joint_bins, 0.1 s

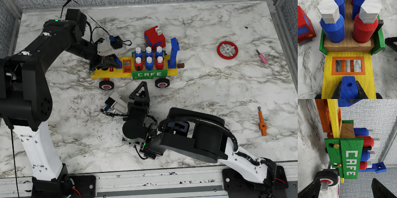R joints 70 139 63 82 85 -94, 304 37 79, 97 -26 0, -1 -3 100, 75. L joints -8 121 93 -54 44 79, 406 130 92, -1 -70 -71, -100 1 1, 19. Camera -24 27 790, 38 -1 -93, -5 -100 -1

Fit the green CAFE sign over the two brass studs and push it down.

128 120 127 121 128 129 213 129 128 128 128 129 129 95
